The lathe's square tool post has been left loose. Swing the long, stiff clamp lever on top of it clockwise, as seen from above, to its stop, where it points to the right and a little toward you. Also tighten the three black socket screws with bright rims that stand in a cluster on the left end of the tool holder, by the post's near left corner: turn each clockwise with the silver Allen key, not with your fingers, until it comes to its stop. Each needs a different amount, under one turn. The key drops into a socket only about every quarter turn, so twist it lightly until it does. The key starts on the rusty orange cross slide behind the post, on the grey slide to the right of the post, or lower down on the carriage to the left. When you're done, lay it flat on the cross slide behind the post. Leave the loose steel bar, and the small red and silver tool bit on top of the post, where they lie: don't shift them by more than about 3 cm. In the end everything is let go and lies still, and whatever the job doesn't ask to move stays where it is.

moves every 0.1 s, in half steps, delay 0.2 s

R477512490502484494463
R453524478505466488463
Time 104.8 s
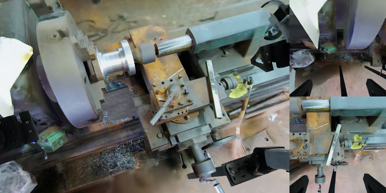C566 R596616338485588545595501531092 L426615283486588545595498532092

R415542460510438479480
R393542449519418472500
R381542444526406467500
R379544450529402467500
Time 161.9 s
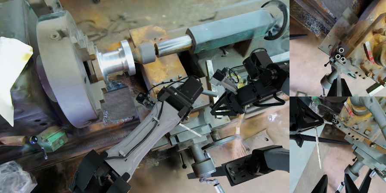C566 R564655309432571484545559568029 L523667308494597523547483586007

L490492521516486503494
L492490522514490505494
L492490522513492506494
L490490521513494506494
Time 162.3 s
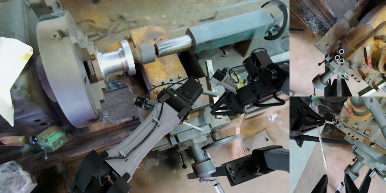C566 R564655309432571484545559568029 L523668309495597525537479590007

L493490517512494505494
L495492514510496504494
L498494509506498502494
L499496504
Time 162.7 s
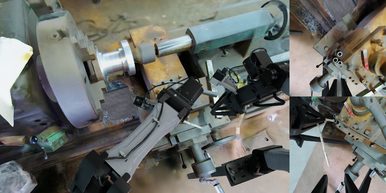C566 R564655309432571484545559568029 L522667310491596528535476591007

hold
hold
hold
hold
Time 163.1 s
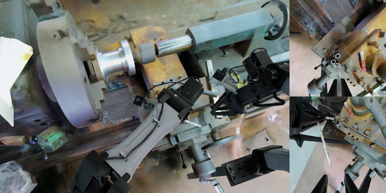C566 R564655309432571484545559568029 L522667311491595530535475590007

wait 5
L504502498
L505506497
L505510497
L504514495
L501516496
L497520495
L495522493
L495524493
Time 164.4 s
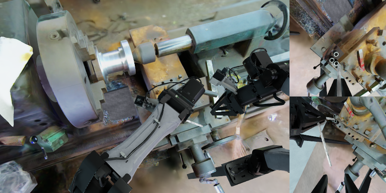C566 R564655309432571484545559568029 L523667311492595531535474590007

L495522493
L495520493
L495518493
L495518493
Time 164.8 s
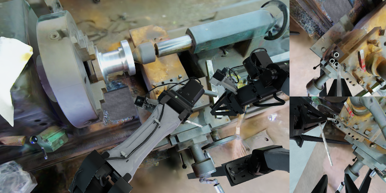C566 R564655309432571484545559568029 L523668311492595531535473590007

L495516493
L495514493
L498510496
L498508496
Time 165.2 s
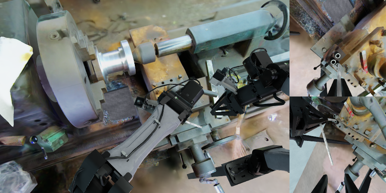C566 R564655309432571484545559568029 L522669311491595531535474590007

L498508496
L498508496
L500508497
L500508497
L500508497
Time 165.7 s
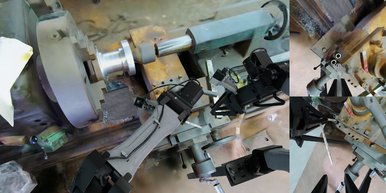C566 R564655309432571484545559568029 L522669311491595531535474590007

L500508497
L500506497
L500506497
L500506497
L501506498
L500506500
L500506500
L500510497496500502494
L498514496495500503494
L498516493493502502494
L498520493492502503494
L499522489490510505494
L499524486489518506494
L499524483489530506494
L496524480488540508494
L496524480488548508494
L494524479486552509494
L490520481487560512494
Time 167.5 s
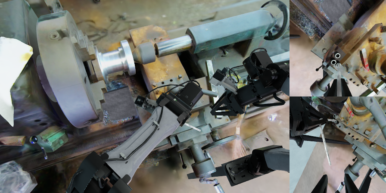C566 R564655309432571484545559568029 L522670310493594532544474586007

L489520482485568514494
L489518482484574512494
L490512481481578513494
L490510481481582513494
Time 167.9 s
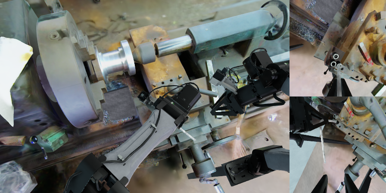C566 R564655309432571484545559568029 L522671310496594534569478569007

L489510479483584514494
L489510479484584515494
L487510481484584515494
L486510483484586518494
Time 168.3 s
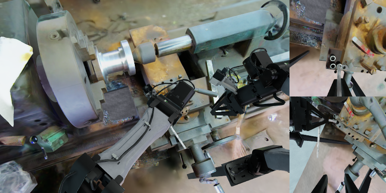C566 R564655309432571484545559568029 L521671311504595530588483545007

L485510481486586519494
L488510484487588518494
L489510485489588519494
L489510485490580518494
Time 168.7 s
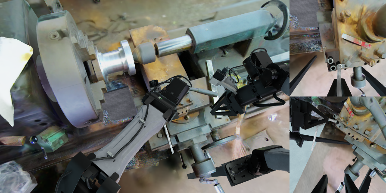C566 R564655309432571484545559568029 L521671311508596527597486521007

L489510485491572519493
L489510485493562517492
L489510485493558517492
L489510485493554517492
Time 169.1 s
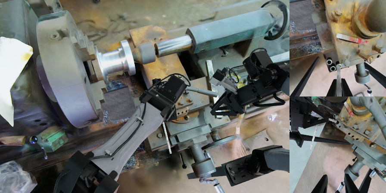C566 R564655309432571484545559568029 L521671312511596524599486508009

L489510485493552517492
L490510484494550516492
L490510484495546514492
L490510484495542514492
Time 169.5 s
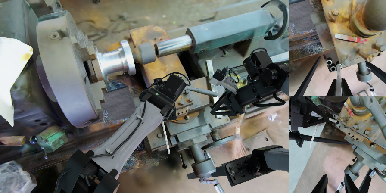C566 R564655309432571484545559568029 L521671312511597523599488504009

L490510484497540513492
L490508484497538513492
L490510484497536513492
L490510484497534513492
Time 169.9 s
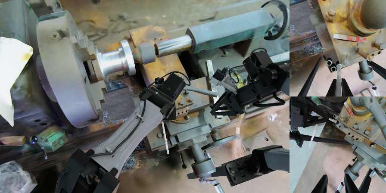C566 R564654309432571484545559568029 L521671312511597522599488500009

L490508484497534513492
L497502495498508506492
L505496504496482499492
L505494507491470498492
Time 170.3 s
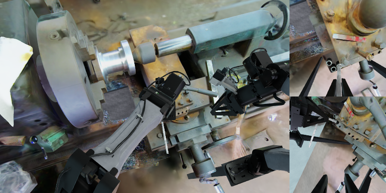C566 R564654309432571484545559568029 L521671312511597522599489498009

L505494507487458497492
L506492508487464497492
L506490508489470498492
L508484509490476499493
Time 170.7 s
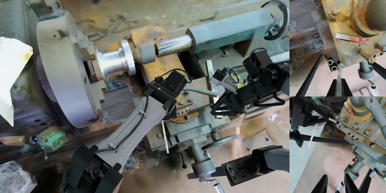C566 R564654309432571484545559568029 L521671312508598516599491506008

L505480510490478499493
L503474508494480498493
L503470508498480496493
L502470507502480494494
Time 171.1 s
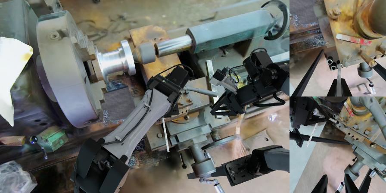C566 R564654309432571484545559568029 L521671312504599511599495509007

L502470507502480494494
L502472507504480493494
L502472507504480493494
L502472507504480493494
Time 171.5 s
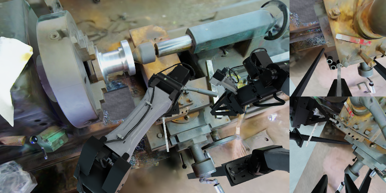C566 R564654309432571484545559568029 L522670313504600509600496509007

L502472507504480493494
L502472507504480493494
L503476505504484493494
L503482505505486494494
L506484505504492495494
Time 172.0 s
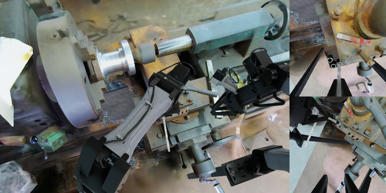C566 R564654309432571484545559568029 L522669312504600509599495512007

L506484505504494495494
L503484505504498495494
L503488508505500497494
L506490511508502497494
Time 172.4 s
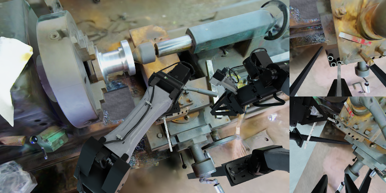C566 R564654309432571484545559568029 L521669312504600508598495517007

L506492511508502497494
L505496512505502497494
L504502511
L505506510
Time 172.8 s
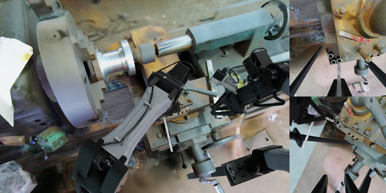C566 R564654309432571484545559568029 L521667312505599509598494517007

L503506508
L503506505
L502506504
L500506500
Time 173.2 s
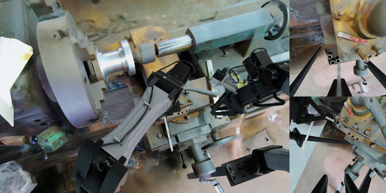C566 R564654309432571484545559568029 L522666312505599510598493517007

L500506500
L498506499
L498506499
L498506499
L498506499
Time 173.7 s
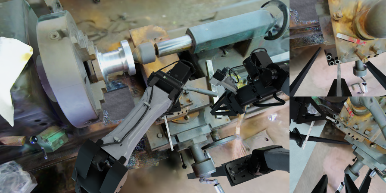C566 R564654309432571484545559568029 L522666313506599510598492517007

L498506499
L498506499
L498506499
L494498500503470503494
L489490501507440501494
L486482501511414499494
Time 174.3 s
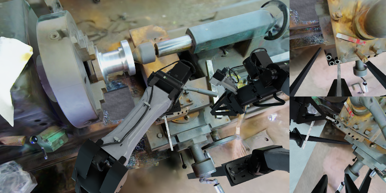C566 R564654309432571484545559568029 L522666313506599510598492517007

L478474504517400499494
L478472504524394497494
L480474504529390494494
L482482505532388491494
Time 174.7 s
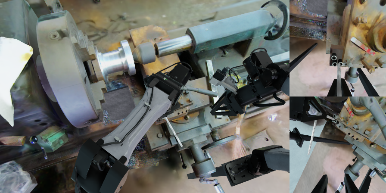C566 R564654309432571484545559568029 L520667312501599513583492555007

L481490510533388489494
L485492514529416491494
L490490515524446494494
L492484515518470497494
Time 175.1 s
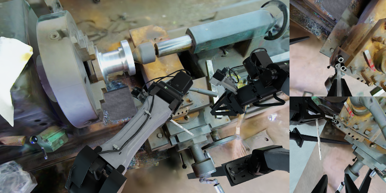C566 R564654309432571484545559568029 L518669311495598521549484586007

L494484510516482500494
L493484508513488503494
L492484506511490502494
L492484506510492504494
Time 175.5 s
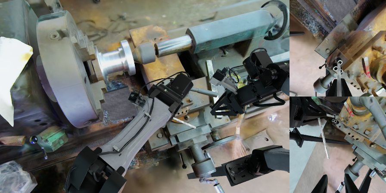C566 R564654309432571484545559568029 L518669312495597524540480589007

L493484505510492504494
L493484505509494505494
L496486502506496502494
L497488500
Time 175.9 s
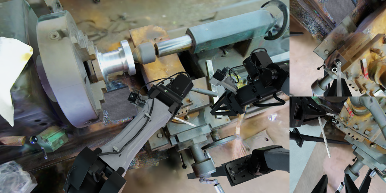C566 R564654309432571484545559568029 L517668313493596527537477590007

L498494499
hold
hold
hold
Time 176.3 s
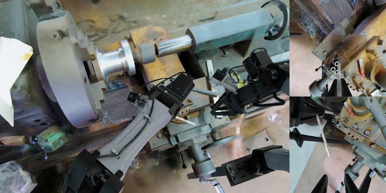C566 R564654309432571484545559568029 L517667313492595529536476590007

hold
L504502498
L504502498
L504506498
L501508498
L501512498
L500516497
L501516498
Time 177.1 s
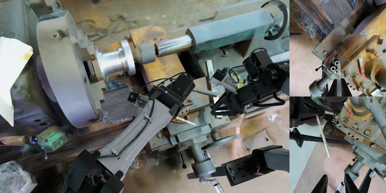C566 R564654309432571484545559568029 L517667313492595529537476590007

L502514501
L502512501
L502514501
L502514501
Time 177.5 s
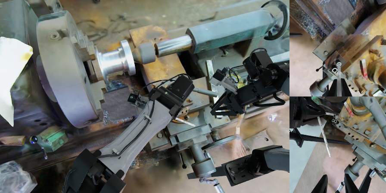C566 R564654309432571484545559568029 L517669313492595529537476590007

L502512501
L503512500
L501512498
L501510498
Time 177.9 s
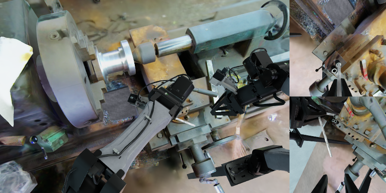C566 R564654309432571484545559568029 L517669313492595529537476590007

L500510500
L500510500
L500510500
L498508499
L500508497
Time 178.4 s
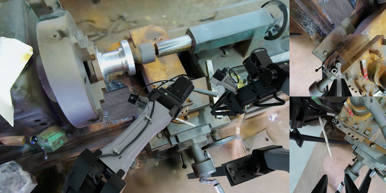C566 R564654309432571484545559568029 L517669313492595529537475590007

L500508497
L500508497
L500508497
L498508499
L500508497
L498510496
L497514495496500502494
L497518492493500502494
L496522489492502503494
L496522486490510505494
L496524483490518505494
L496524480489528506494
L496524480489538506494
L496524478488546508494
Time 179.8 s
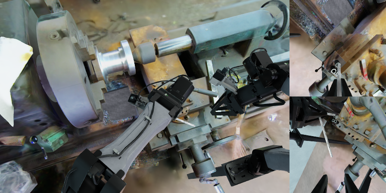C566 R564654309432571484545559568029 L517670313493595531540474588007

L494524476486552509494
L491524476485562508494
L490522478485570511494
L491522476482576511494
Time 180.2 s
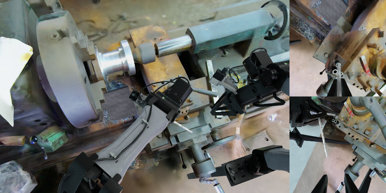C566 R564654309432571484545559568029 L517670313495594533555475580007

L490520478479578511494
L489520479478580510494
L489520479479580511494
L489516479479580511494
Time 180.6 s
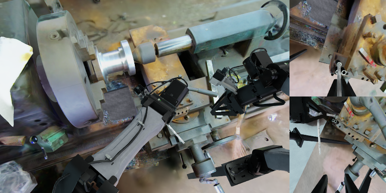C566 R564654309432571484545559568029 L516670313501595532581481555007

L490512478481580513494
L490512478480582514494
L490512478481584515494
L492512482484586518494
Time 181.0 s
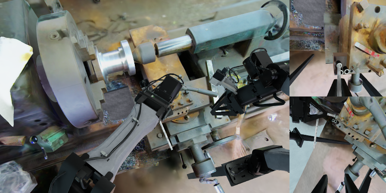C566 R564654309432571484545559568029 L516671313508596527595485527007

L493510486487586518494
L491510486487566515494
L492510485489546512494
L492512485489530509494
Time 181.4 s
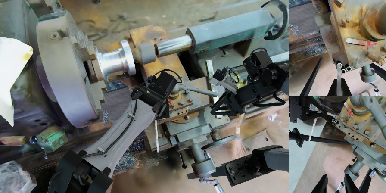C566 R564654309432571484545559568029 L515671314511597523599489496007

L492512485489520509494
L492512485488516508494
L492510485489514506494
L492512485489510506494
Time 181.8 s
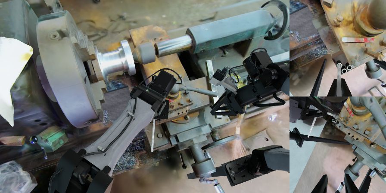C566 R564654309432571484545559568029 L515671314512597522599491488007

L492510485490506505494
L492510485490504505494
L492510485492500503494
L493510483490500502494
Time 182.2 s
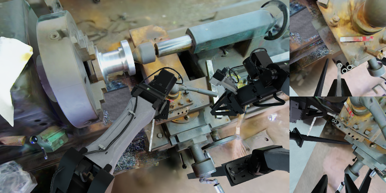C566 R564654309432571484545559568029 L515671314511597521598493483007

L493510483490498502494
L493510483492498503494
L495508485493528505494
L495504488496558507494
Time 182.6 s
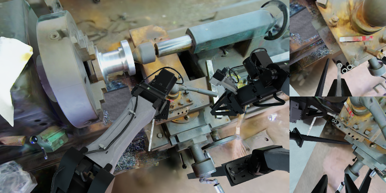C566 R564654309432571484545559568029 L515671314511597521598493482007

L492504488498584509494
L492506488499598510494
L491506486501604511494
L489506488502608513494
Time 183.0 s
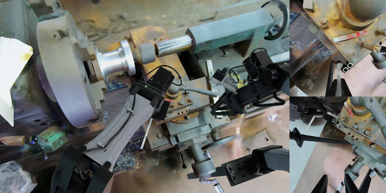C566 R564654309432571484545559568029 L515671314514597518591494459007

L489506488505612512494
L488506487507614514494
L489506485508614512494
L486506485508614512494
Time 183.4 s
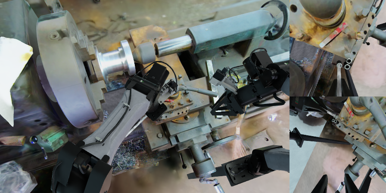C566 R564654309432571484545559568029 L515671315519597512561498421007

L489506491511614509494
L493504496512612508494
L494504495509582505494
L497504492503552503494
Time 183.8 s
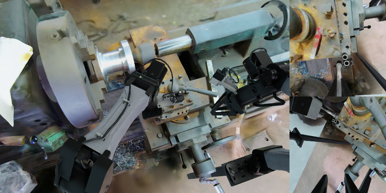C566 R564654309432571484545559568029 L515671315521598507505506400007

L495504493502528501494
L497504492499514502494
L498504493497508500494
L498504493
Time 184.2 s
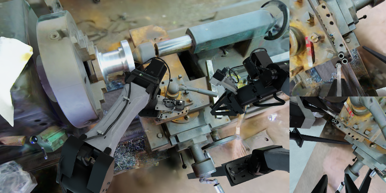C566 R564654309432571484545559568029 L515671315521598505484509402007

L498504493
L498504493
L498504493
L498504493
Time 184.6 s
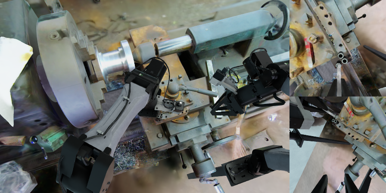C566 R564654309432571484545559568029 L515671315522598505482509402007

L498504493
L498504493
L498504493
L497504495500528503494
L497504497504558501494
L497502497509584502494
L497504497514600502494
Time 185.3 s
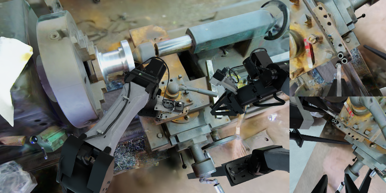C566 R564654309432571484545559568029 L515671315522597503474509404007

L495504496517602502494
L495504496520600502494
L504500498516568503494
L511496499510538504494
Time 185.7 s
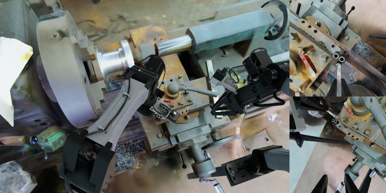C566 R564654309432571484545559568029 L515671316523597500434516426007

L510496501509512508494
L508494499511498512494
L510492498514496517494
L513490498516496522494
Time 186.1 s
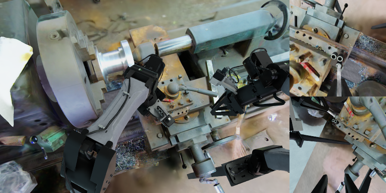C566 R564654309432571484545559568029 L515671316523597500425517436007

L513484498517496523494
L513476498517494526494
L511470499514494517494
L508464499511494512494
